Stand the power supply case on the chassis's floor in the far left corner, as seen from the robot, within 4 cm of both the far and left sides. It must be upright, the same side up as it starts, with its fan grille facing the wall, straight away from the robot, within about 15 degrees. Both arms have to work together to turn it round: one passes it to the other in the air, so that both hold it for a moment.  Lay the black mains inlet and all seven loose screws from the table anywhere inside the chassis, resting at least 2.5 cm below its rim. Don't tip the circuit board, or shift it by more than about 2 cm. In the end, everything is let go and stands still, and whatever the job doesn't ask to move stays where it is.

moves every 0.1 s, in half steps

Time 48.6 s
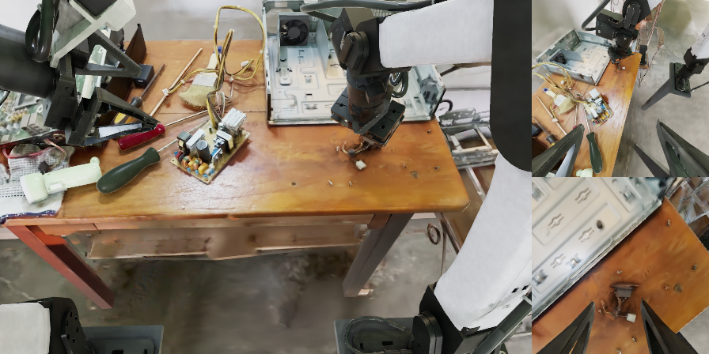C555 R548629366527592529578497437057 L467577333577557529537498407091

R508498476503506498500
R507494481503504498500
R504492488
R503490491
R503490491
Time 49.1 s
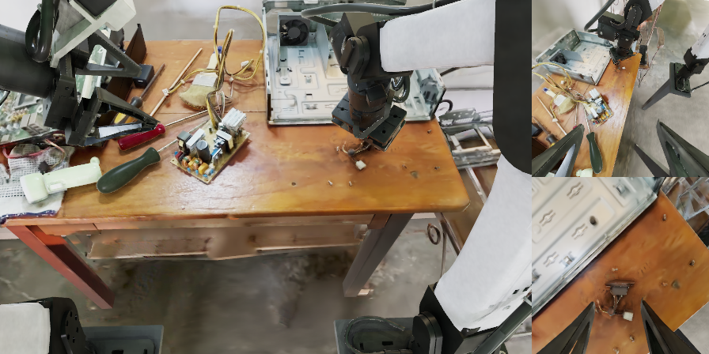C555 R549629364527592528576497435057 L467577333577557529537498407091

R503490491
R503490491
R503492493
R502496496
hold
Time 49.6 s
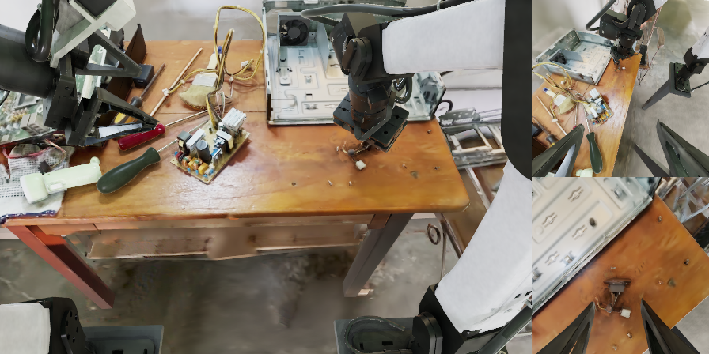C555 R549628363528591530576497435057 L467577333577557529537498407091

hold
hold
hold
R499516503
R499528506
R499538503
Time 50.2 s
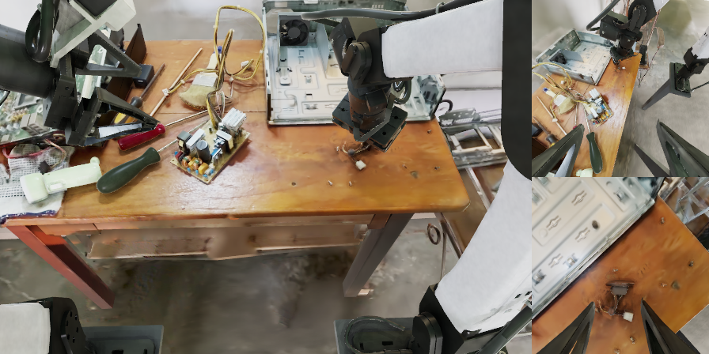C555 R549629364528590533576500435057 L467577333577557529537498407091

R503542498
R505546497492500498500
R508546495490500499500
R509544496490500499500
R509542496490500499500
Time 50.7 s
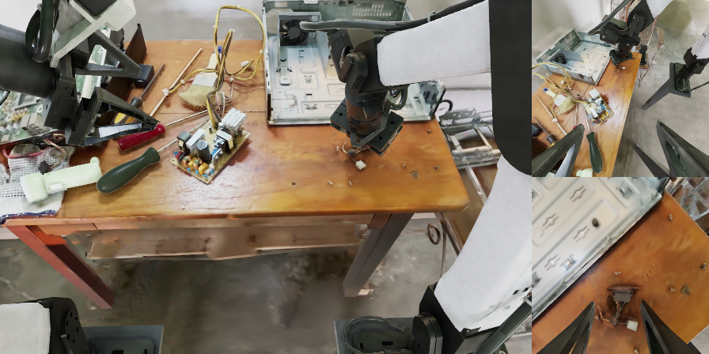C555 R549632366527590534576501435057 L467577333577557529537498407091

R508542497490500499500
R508540495490500499500
R510536493490500499500
R509530492490500499500
R509528492490500499500
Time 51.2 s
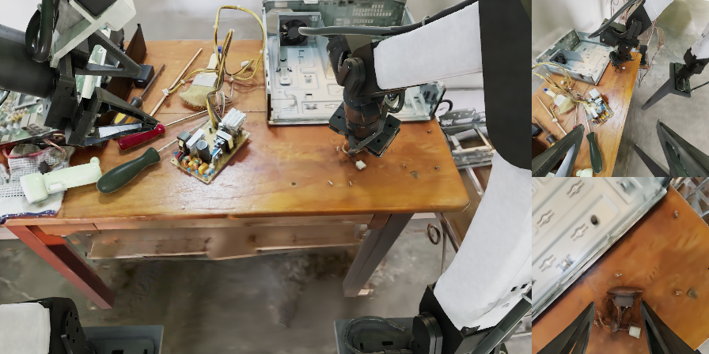C555 R549634366527590534576501435057 L467577333577557529537498407091

R509528492490500499500
R509528492490500499500
R508522495493500500500
R505510497
R500504500
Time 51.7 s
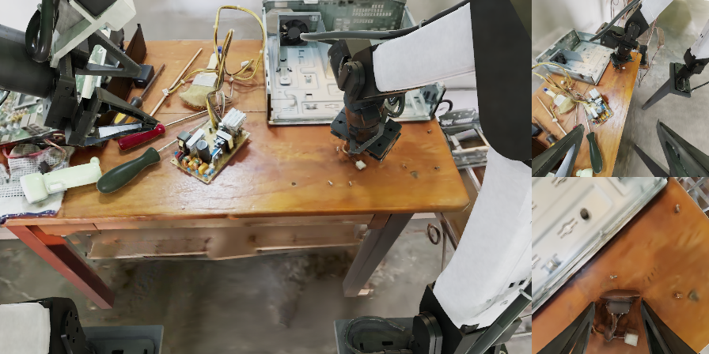C555 R550637365528591531576498435057 L467577333577557529537498407091

R499504498
R499504498
R499504498
R499504498498498501460
R499504498498498501460
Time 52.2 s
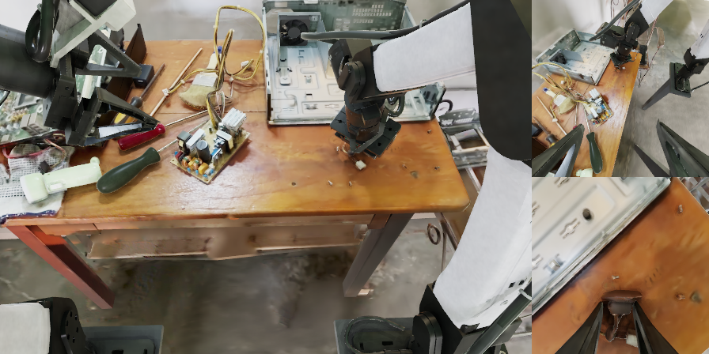C555 R550637366527591531576499435031 L467577333577557529537498407091

R501504494497500499472
R501504494497500499483
R501504494497500499483
R501504494497502499483
R501504494
R501502497
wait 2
R501472494
R501442490
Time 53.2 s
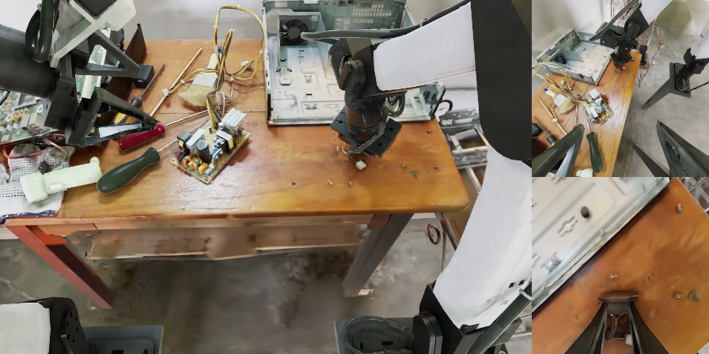C555 R550637364528592528576496436026 L467577333577557529537498407091

R497400492503498501490
R489362512514496503490
R470370567526488507490
R455400608531478508490
R448438607522470505490
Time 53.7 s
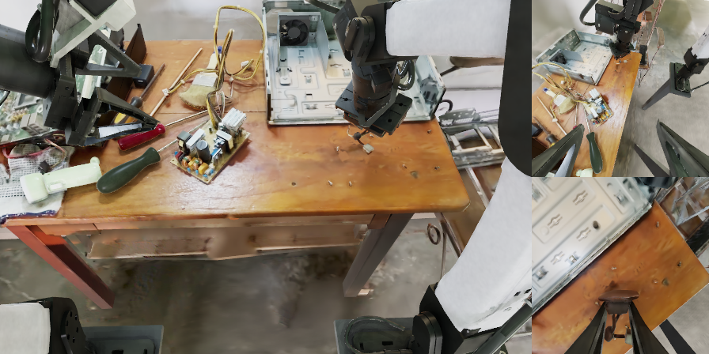C555 R549624366527593526579495439026 L467577333577557529537498407091

R446468601513464501490
R444474601511462502490
R440468606514460503490
R436464608515460505490
R435464609516460502490
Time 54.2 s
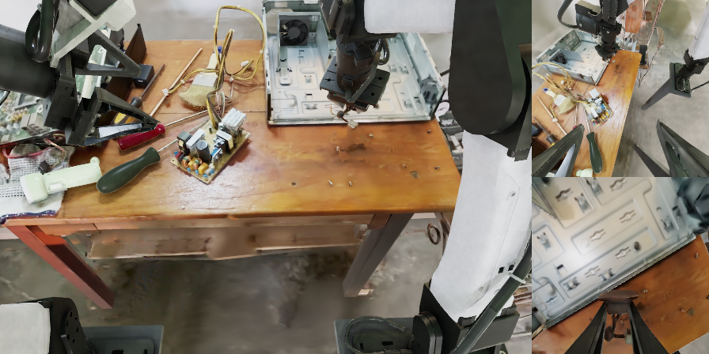C555 R542626382521593530589495454026 L467577333577557529537498407091

R434466604514458503490
R434468600514458503490
R434468597511458502490
R433470596511460502490
R440486584514464503490
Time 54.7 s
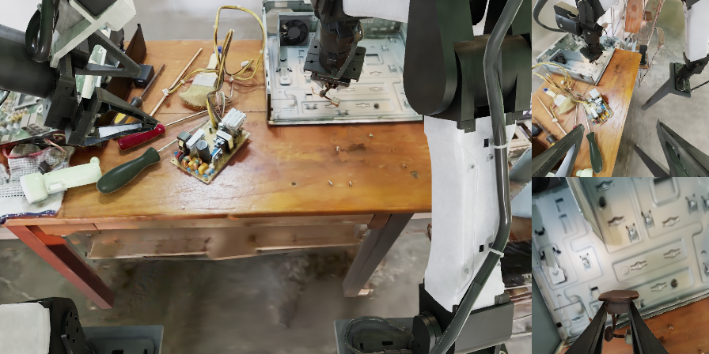C555 R535629398513593533596496473026 L467577333577557529537498407091

R449498564514472503490
R456502550511476502490
R462486541514482503490
R465478537517486504490
R468474535517490504490
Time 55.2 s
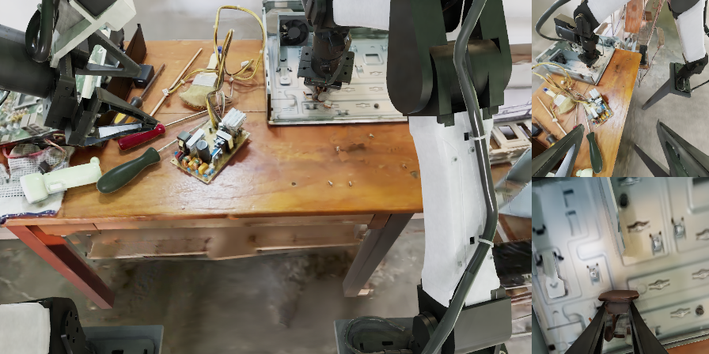C555 R532635403510593534598497482026 L467577333577557529537498407091

R470482527514492503490
R472490523511492502490
R473490520511492502490
R475494516508492502490
R474500512508492502490
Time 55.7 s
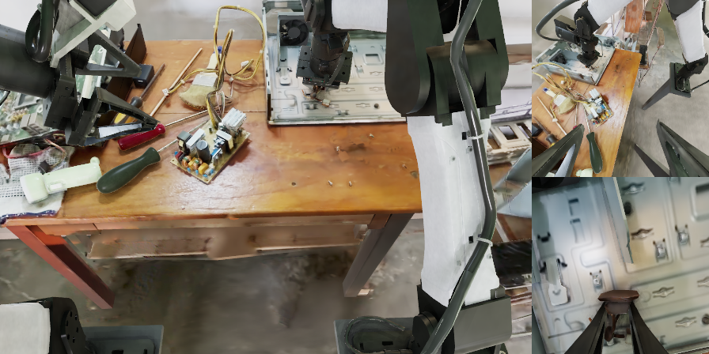C555 R532636405509592537598498482026 L467577333577557529537498407091

R475504509506492501490
R477504505504492500490
R478504502503492501490
R478504502503492501490
R477504501503494501490
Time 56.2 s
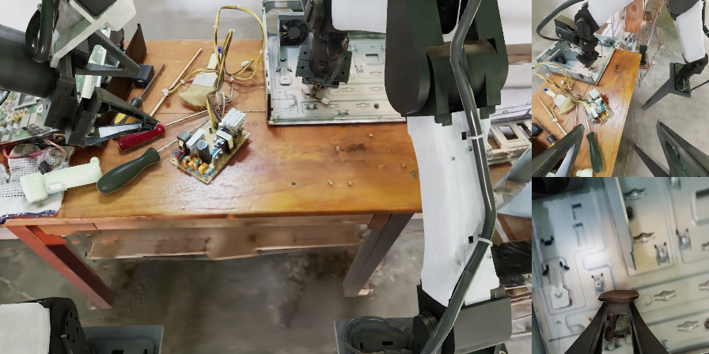C555 R531636406508592539598499482026 L467577333577557529537498407091

R478504500503494501490
R478504500502494499490
R482504498500494500490
R484504498
R486504497
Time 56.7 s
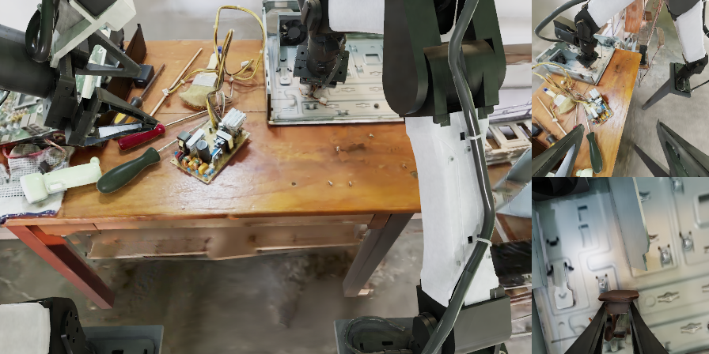C555 R530636407509591540599498483026 L467577333577557529537498407091

R489504498
R492504498
R492504498
R492500498
R493494497
R493494497498498501526
R492494498498498501526
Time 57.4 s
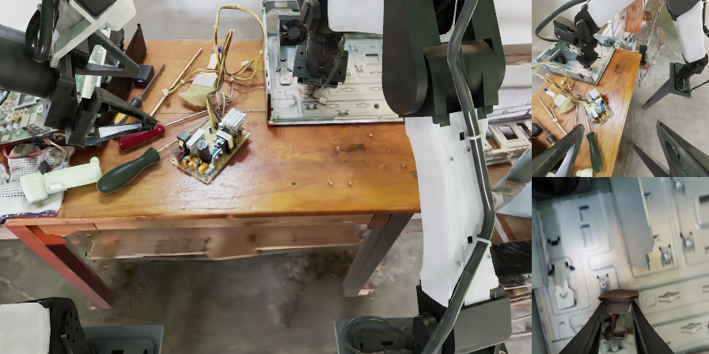C555 R530636407509591540599498484041 L467577333577557529537498407091

R493494500498498501518
R496494500
R497494502
R497494502
R495458508509500503500
R494424513515500505500
R501406487510496505500
R508388464506494506500
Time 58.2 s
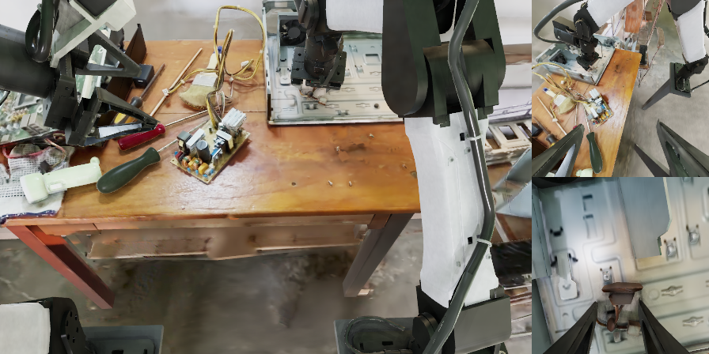C555 R529635403507593536599498486050 L467577333577557529537498407091

R517396446499492506500
R523412440496492505500
R529436434491492504500
R524450456497496502500
R528452458497496502485
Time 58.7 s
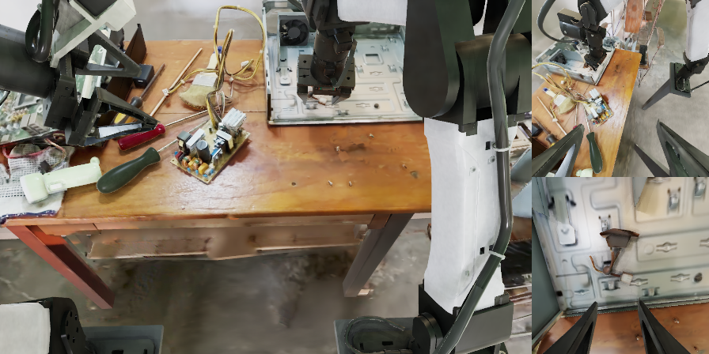C555 R529631389504597524600498494050 L467577333577557529537498407091

R532452451494496502485
R537450436489496502492
R534448464
R535452466498500504500
R538460452494498502500
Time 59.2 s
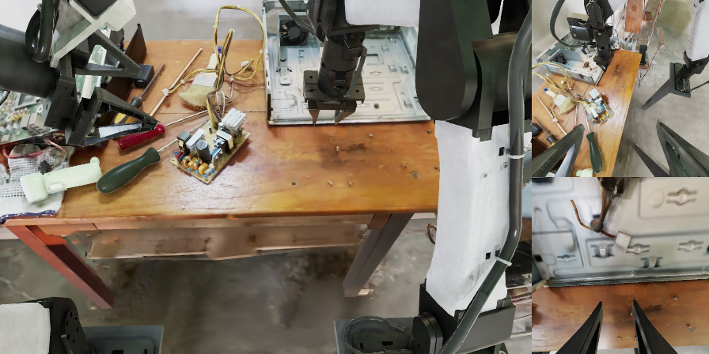C555 R532632374502600507600498500036 L467577333577557529537498407091

R539466439489496502500
R533462459497498502500
R528476484
R525488498510502501500
R525494498510504501500
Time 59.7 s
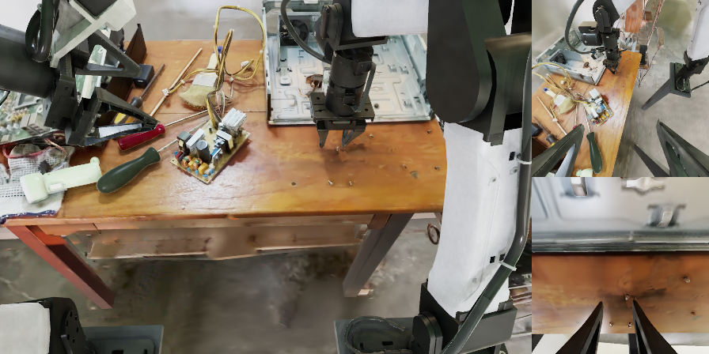C555 R535635364502600495600498505036 L467577333577557529537498407091

R523492506510504501500
R524490508510504501500
R524490511510506501500
R523492509510506501500
R523494509510506501500
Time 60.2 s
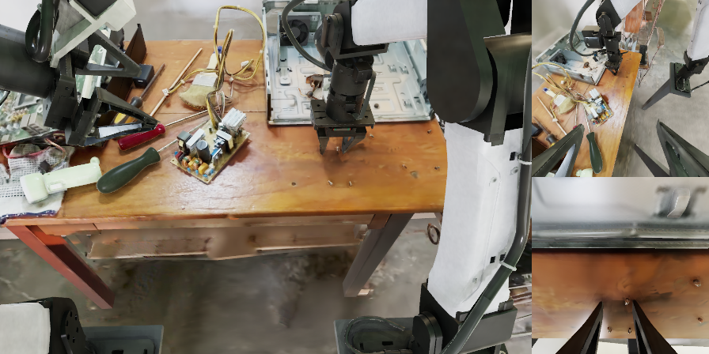C555 R535637362502600495600499506036 L467577333577557529537498407091

R523498506509506499500
R524504504506506498500
R524504504506506498500
R524504504504506500500
R524504504504506500500
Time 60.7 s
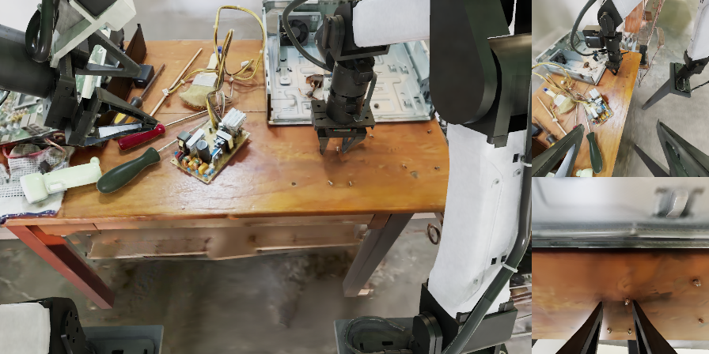C555 R535637362501600497600499506036 L467577333577557529537498407091

R524504504504506500500
R524504504504506500500
R524504504504506500500
R524504504504506500500
R524504504503506498500
R524504504503506498500
R527494516507508500500
R531482525511510502500
R530488524508510502500
R530494521507510500500
R529500519506508498500
R528504518505508497500
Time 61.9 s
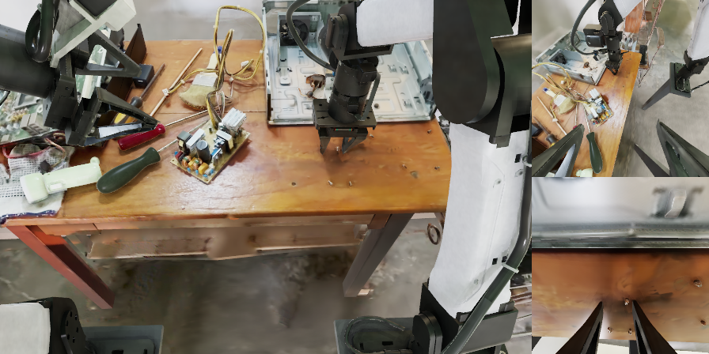C555 R535637363499600496600502505036 L467577333577557529537498407091

R531504518507508496500
R531504518507508496500
R531504518507508496500
R531504518507508496500
R531504518507508496500
R531504518507508496500
R531504518507508496500
R531504518507508496500
R530494521509508499500
R529482527512510504500
R530490524511510502500
R529496522509510499500
R528502518508508497500
R529504515504508495500
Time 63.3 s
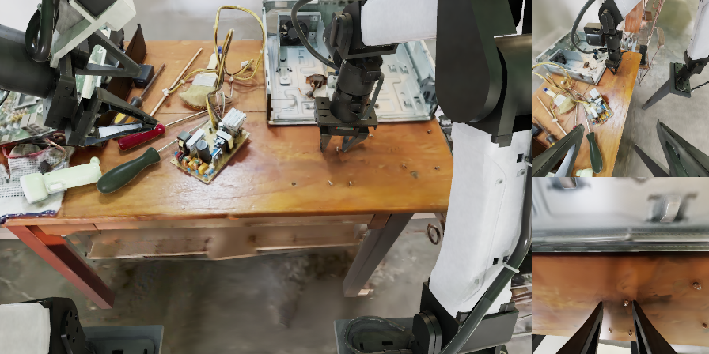C555 R535637363496600497600505503036 L467577333577557529537498407091

R530504514504508495500
R530504514504508495500
R530504514504508495500
R530504514504508495500
R530504514504508495500
R530504514504508495500
R530504514504508495500
R529504515504508495500
R536506515504508495500
R540506514504508495500
R547506515504506495500
R547506515506506494500
R546508513505506492470
R544508512503508491470
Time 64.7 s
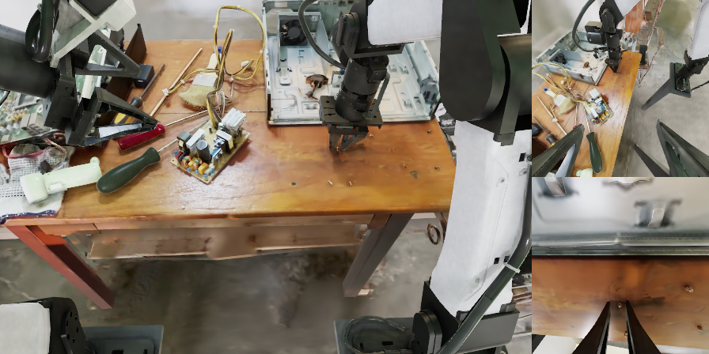C555 R537637364495600497600505503011 L467577333577557529537498407091

R534506509505506492488
R526504507504504495500
R526504507504506495500
R526504507503506493500
R526504507503506493506
R526504507503506493500
R526504507504506495500
R526504507504506495500
R526504507504506495500
R526504507503506493500
R526504507503506493500
R526504507504506495500
R525472503508506495500
R526438500511506495500
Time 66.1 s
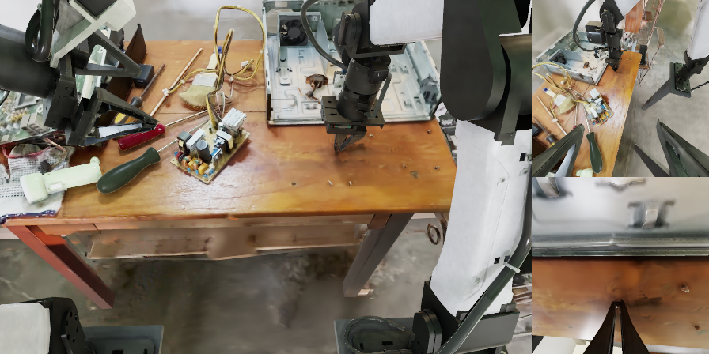C555 R538637364495600497600505503005 L467577333577557529537498407091

R527410520522506493500
R525384550537504495500
R524396589549504495500
R524418611552504492500
R528442617549506492500
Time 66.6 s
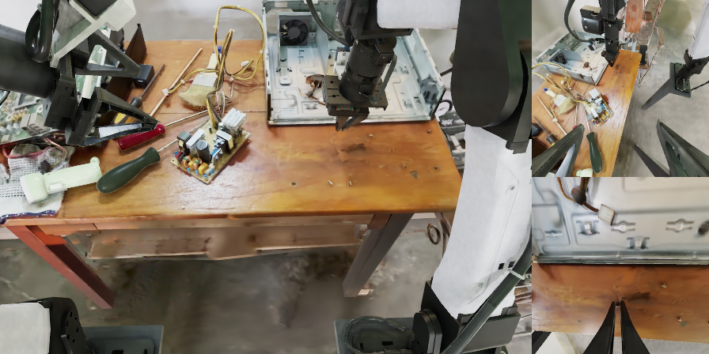C555 R537629372495599511600505504005 L467577333577557529537498407091

R530454590538506492500
R533472588533506493500
R535486594535506492500
R536490608538508492500
R538482580530508490500
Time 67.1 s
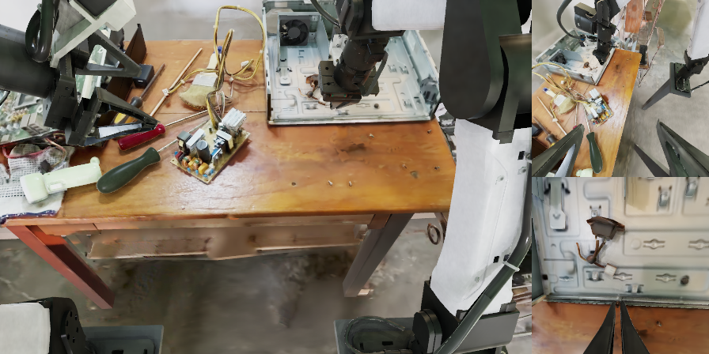C555 R537631387495596528600504507005 L467577333577557529537498407091

R537496569525508491500
R538510570528508492500
R538510559523510492500
R539500532513510491500
R540486517510510493500
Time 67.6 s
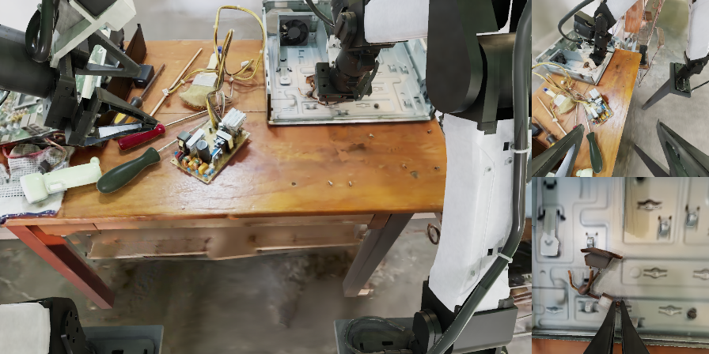C555 R537636395495593537600502507005 L467577333577557529537498407091

R539482516508510495514
R539484513507510493512
R539484513507510493506
R539482513507510493500
R534482512507508496500
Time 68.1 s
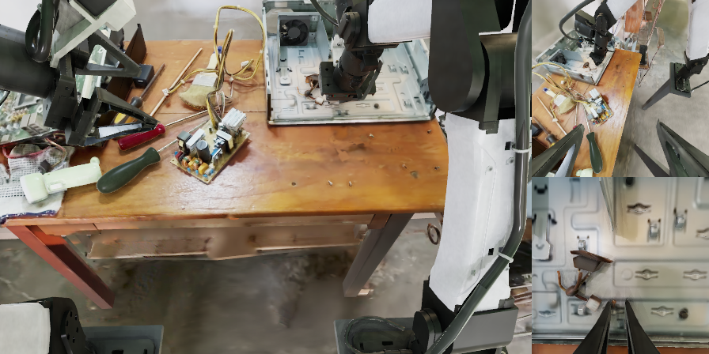C555 R540636396498592538600501505017 L467577333577557529537498407091

R520484509505506497500
R506456506
R499428506
R496420479498502501519
R492416465499504503519
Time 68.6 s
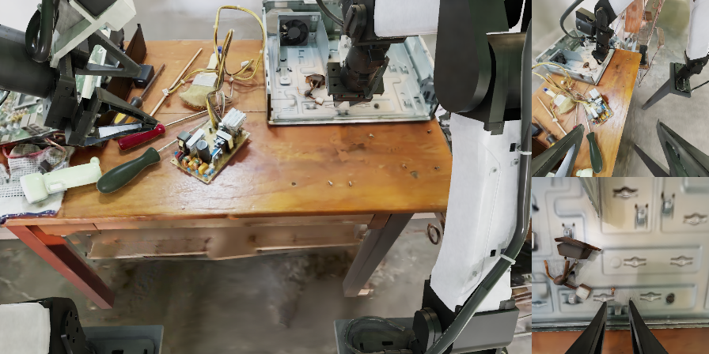C555 R543634391501595532600498503030 L467577333577557529537498407091

R489420462502506503509
R486442445498508504500
R484472424491508504500
R485486414486508504500
R481486415484508505500
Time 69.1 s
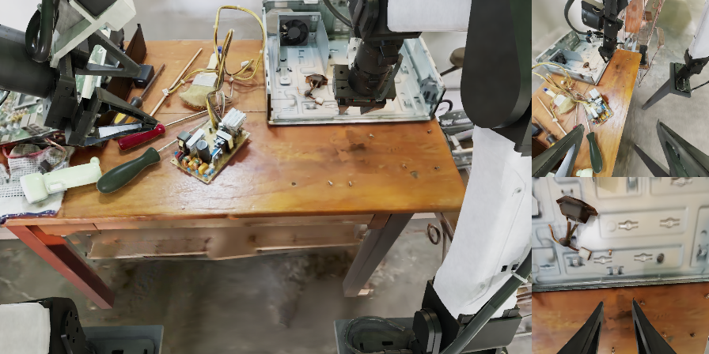C555 R544628378502597524600498499035 L467577333577557529537498407091

R479480416486508504500
R480480420487508506500
R478482419487508506500
R479484416487508506500
R477484417487508506500
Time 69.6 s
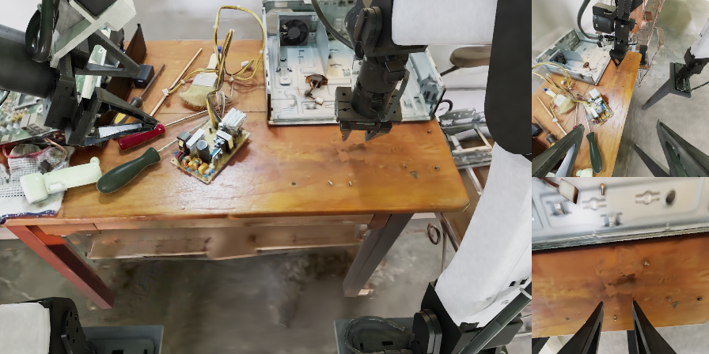C555 R543628362504599513600497495035 L467577333577557529537498407091

R476490415485508507500
R476494418485510507500
R478498421485510507500
R477494446490508507500
R478506469495506508500
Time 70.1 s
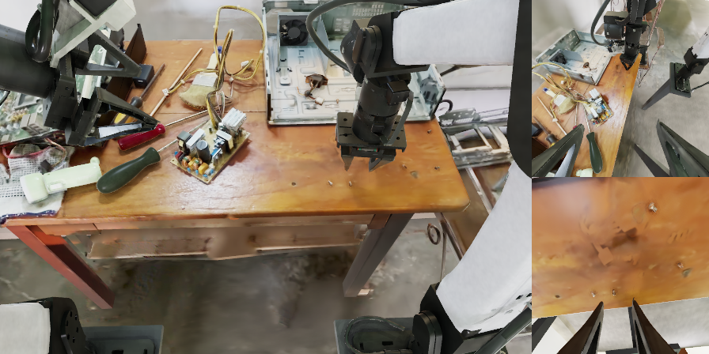C555 R543629346505600501599495491035 L467577333577557529537498407091

R479518482498504508500
R481524481497502507500
R480522487497502507500
R480520487497502507500
R480520487495502508500
